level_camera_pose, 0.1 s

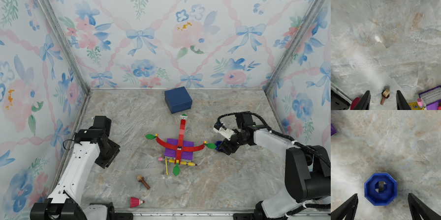R 284 837 449, -31 91 28, 67 0 74, 74. L -228 757 338, 1 99 16, 52 -14 84, 37. Camera 881, 0 78 62, 100 0 0
R571709362469591528567500574074 L443689335501599516552486584037

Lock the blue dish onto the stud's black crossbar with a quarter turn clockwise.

R570714362469591527567501574074 L443689335501599517552485584038
